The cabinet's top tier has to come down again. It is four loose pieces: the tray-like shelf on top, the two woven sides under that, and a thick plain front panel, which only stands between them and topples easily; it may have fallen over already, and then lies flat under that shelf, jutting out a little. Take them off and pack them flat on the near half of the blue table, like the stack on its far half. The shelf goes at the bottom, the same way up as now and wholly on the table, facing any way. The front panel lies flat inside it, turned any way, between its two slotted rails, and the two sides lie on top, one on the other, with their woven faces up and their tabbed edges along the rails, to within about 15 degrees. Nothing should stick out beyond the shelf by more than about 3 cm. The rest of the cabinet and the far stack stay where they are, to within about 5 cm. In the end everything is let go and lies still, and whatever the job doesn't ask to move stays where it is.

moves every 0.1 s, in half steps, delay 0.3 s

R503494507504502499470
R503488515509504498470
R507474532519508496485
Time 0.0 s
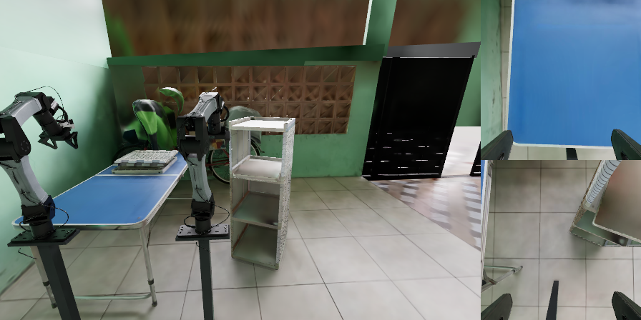C517 R472560507498589546600499505092 L295561496498589545600500504092

R510460544526514494500
R512448554532518493500
R515440559537522492500
R518432564541524493500
R520430562541526493500
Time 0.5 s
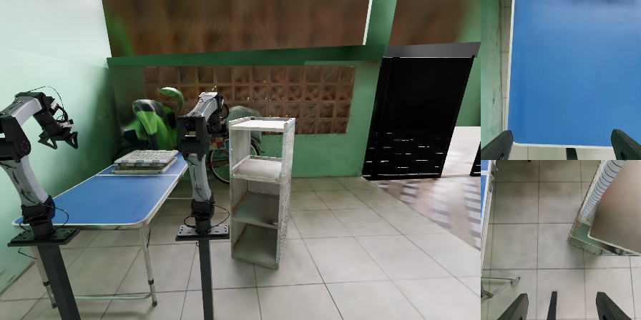C517 R473556514502583556600497502063 L295561496498589545600500504092

R522430563541526493500
R522432563540528495500
R524436563538528497500
R526440564536528496500
R530446565535528498500
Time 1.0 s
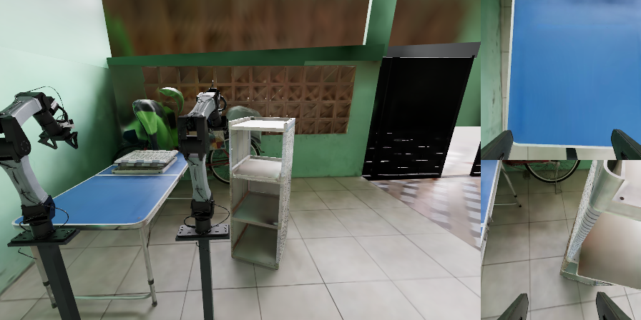C517 R476543528514562577599493488063 L295561496498589545600500504092

R529452560531526497500
R525466541523520499500
R525480535516516500500
R525484533514514501500
R525492533512512501500
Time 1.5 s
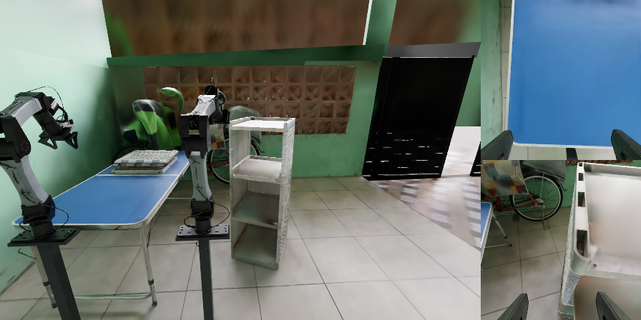C517 R481534543526542587596495473063 L295561496498589545600500504092

R524496528508510502500
R522496522508510502500
R523494518508510502500
R521490515508510502500
R521494515506510501500
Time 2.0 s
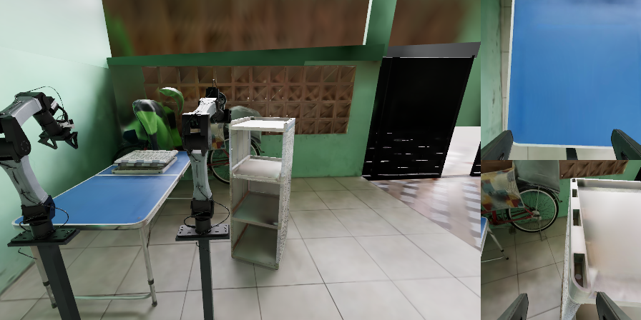C517 R483533548529537588595497470063 L295561496498589545600500504092

R521494517508508502500
R519490515508508502500
R515490508506508501500
R511492505506506501500
R510490502506506501500
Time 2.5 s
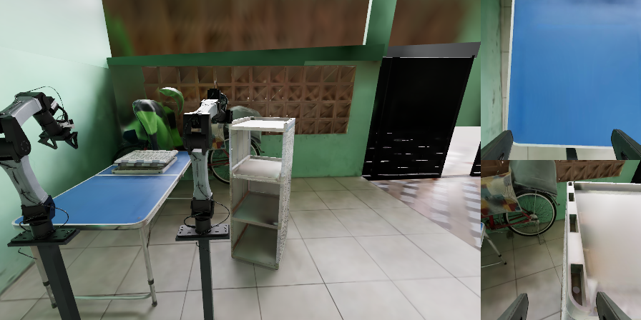C517 R485533552531534589595498468063 L295561496498589545600500504092

R510490500504506501500
R510492500504506501500
R510492500504506501500
R510492500504506501500
R510494500504506501500
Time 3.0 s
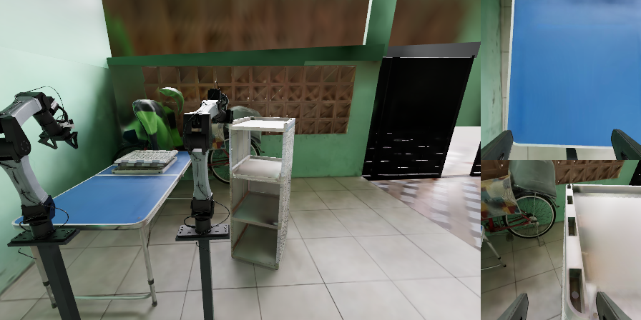C517 R485533552531534589595498468063 L295561496498589545600500504092

R510494500504506501500
R508496500
R508496500
R508496500
R506498499
R504498499
R504498499
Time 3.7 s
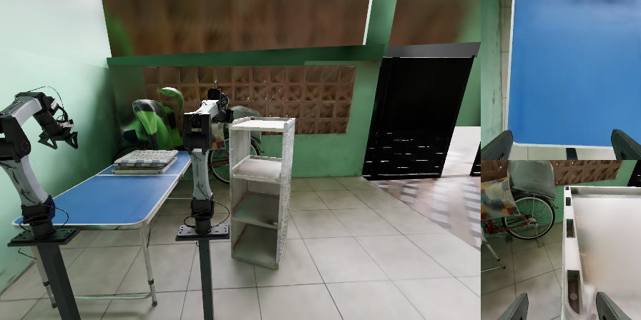C517 R485532552532533589594498467063 L295561496498589545600500504092

R504498499
R504498499
R504498501
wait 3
R510502511497502503500
R518506521493502504500
R525510533490502506500
R522504538492500506500
R514502536496498507500
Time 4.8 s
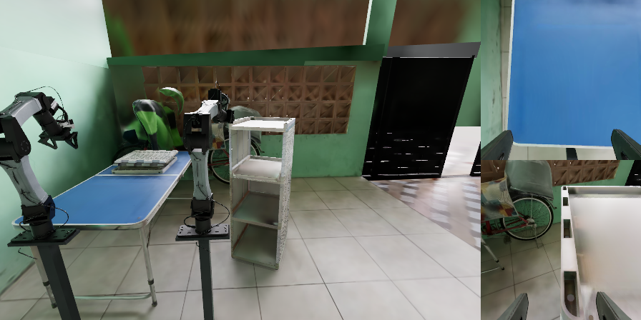C517 R488534554534535587593499464063 L295561496498589545600500504092

R508506535498496508500
R500504525501496506500
R498504518501494504500
R493502513501494504460
R493504511499494504460
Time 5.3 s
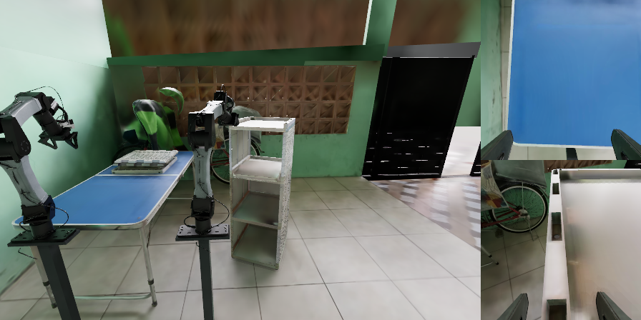C517 R493539560536541584592499461063 L295561496498589545600500504092

R489504510499494504460
R492504506499496504476
R492504506497496503481
R495504505497498503481
R495504505500498502481
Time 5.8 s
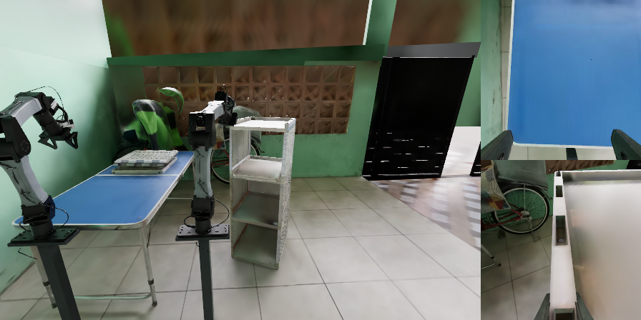C517 R493538561534540585593500463020 L295561496498589545600500504092

R497494503
R497484503502498499490
R498474501505498497490
R498464500507498496490
R500422492517500488490
R502378484527500480490
R503358480527500480490
R503344478525500481490
R503356480525500481490
R503362480525500481490
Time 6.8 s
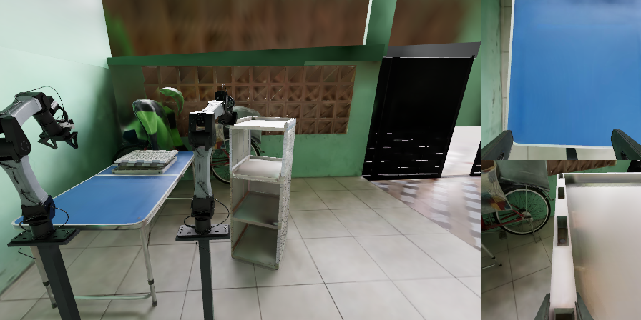C517 R493536561534540585593500463020 L295561496498589545600500504092

R503372478520500484490
R503378480516500483490
R502382482518500484490
R503390480520500484490
R501396478522500485490
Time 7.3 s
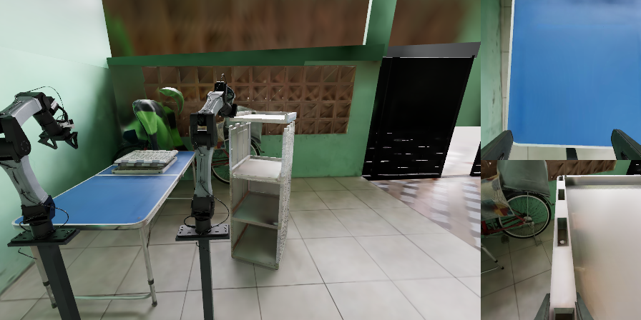C517 R493526561534540585593501463020 L295561496498589545600500504092

R502406476523500483490
R502412474521500482490
R500416473519500482490
R502416474519500482490
R502416474521500482490
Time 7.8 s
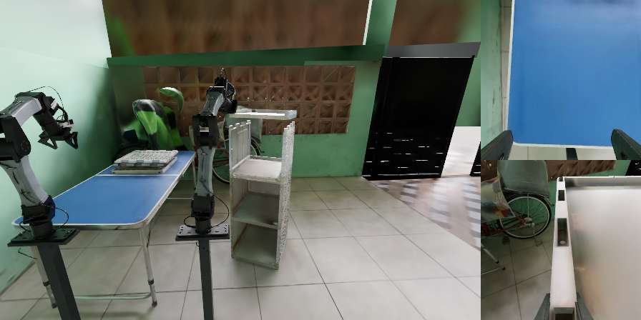C517 R493522562534540585593501463020 L295561496498589545600500504092

R502416474521500482490
R500418473519500482490
R500420473519500482490
R502418474519500482490
R502420474519500482490
R500418473519500482490
R502420474519500482490
R502418474519500482490
R502418474519500482490
R500418473519500482490
R500418473519500482490
R502418474519500482490
R502418474519500482490
R502418474519500482490
R502418474519500482490
R502418474519500482490
R502426476516500483490
R501442480512500484490
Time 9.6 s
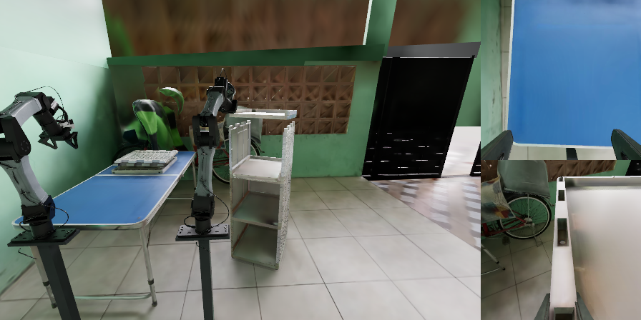C517 R493521562534539586593502463020 L295561496498589545600500504092

R502462484509500490490
R499476487504498493490
R496480489504498493490
R496480489504498493490
R496482489503498495490
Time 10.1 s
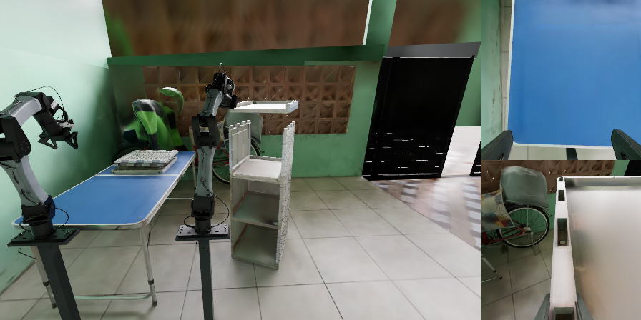C517 R493514561536532588593499462020 L295561496498589545600500504092

R497482487503498495490
R497484487503498495490
R496484489503498495490
R497484487501498494490
R497488487
R495486486
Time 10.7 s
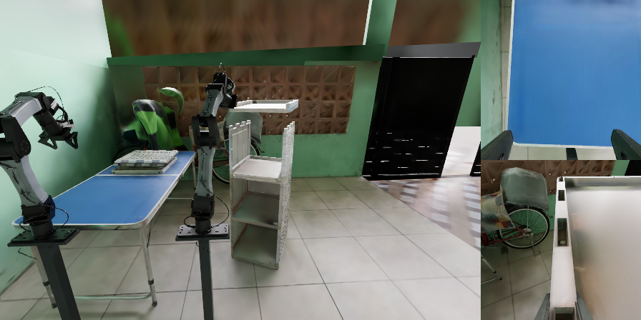C517 R493513561536531588593499462020 L295561496498589545600500504092

R495486486
R497486487
R497486487
R497486487
R486486482501494494490
R476486480499490494490
R450486470497480493490
R426482458497470493490
R409480452497464495490
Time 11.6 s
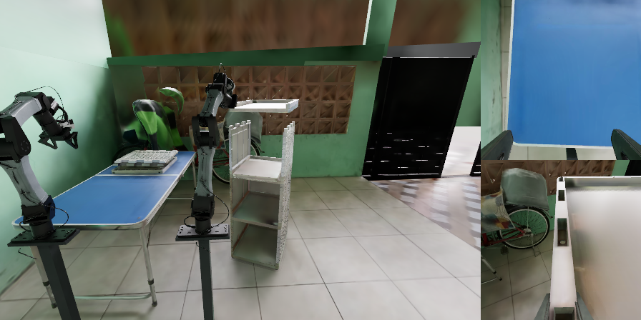C517 R494514561536532588593499462020 L295561496498589545600500504092

R395476449499458496490
R393478448501456494490
R395486449499456494490
R395488451499454494490
R394490452501454494490
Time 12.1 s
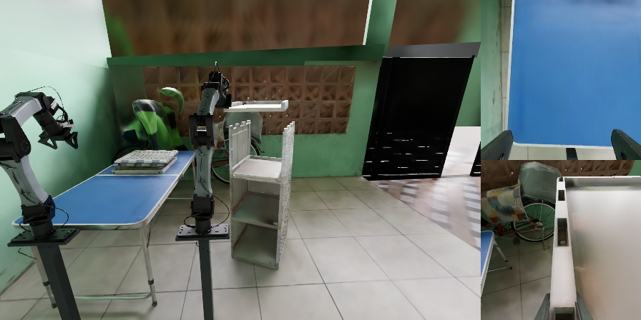C517 R481514556522534591597497478020 L295561496498589545600500504092

R395494449501454496490
R395494449501454496490
R395492447503454497490
R398492445505454495490
R396494443505454497490
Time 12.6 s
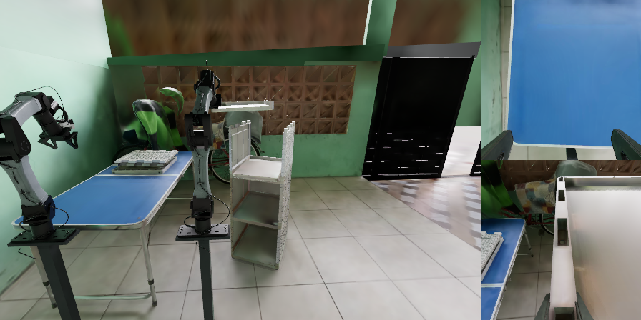C517 R461514549498536593600497503020 L295561496498589545600500504092

R398492443507452496490
R400492444507454496490
R399494441509452496490
R399498439509454496490
R401500440509454496490
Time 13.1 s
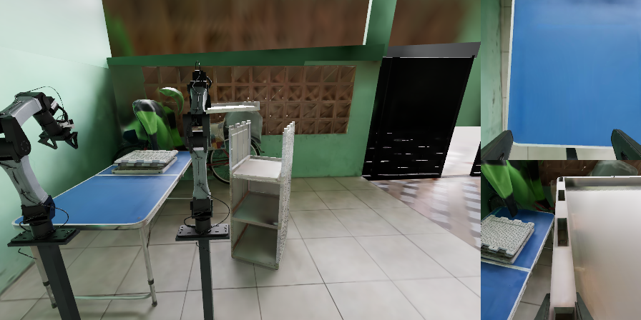C517 R443516541476537590596496527020 L295561496498589545600500504092

R404502438509454496490
R406506437510454494490
R410508436510456494490
R413514434509456496490
R415518435508458500490
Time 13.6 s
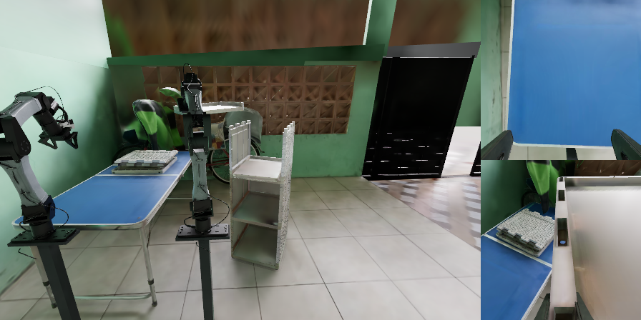C517 R428519535458536584588493547020 L295561496498589545600500504092

R417522433506460499490
R421530432503462503490
R425536435503466505490
R429538434501468504490
R434542433499470506490
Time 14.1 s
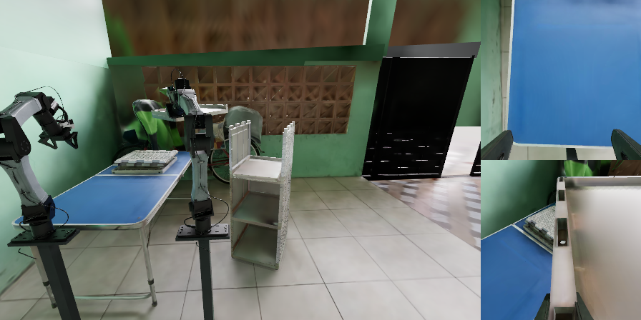C517 R412525527443536573576492564020 L295561496498589545600500504092

R437542434499470506490
R439542434498472508490
R441542435498472508490
R442544433498474508490
R444546433498474508490
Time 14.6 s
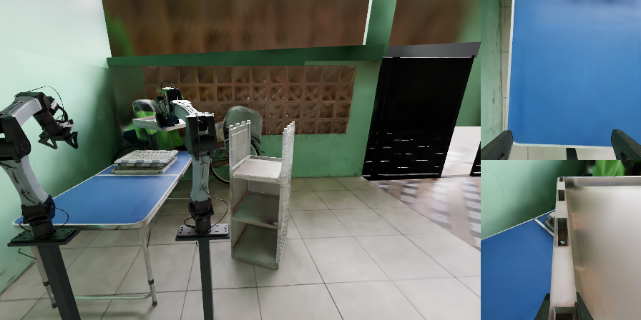C517 R397538518431537563565493575020 L295561496498589545600500504092

R446548434499476506490
R449548437499478506490
R453548438499478506490
R456548440499480506490
R458550441501482506490
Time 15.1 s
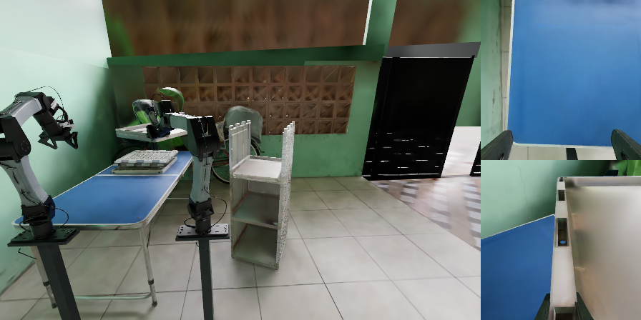C517 R385551509423537552555496583020 L295561496498589545600500504092

R458550441501482504490
R458552441499482504490
R458556443499482504490
R457560447500484502490
R457572449498484500490
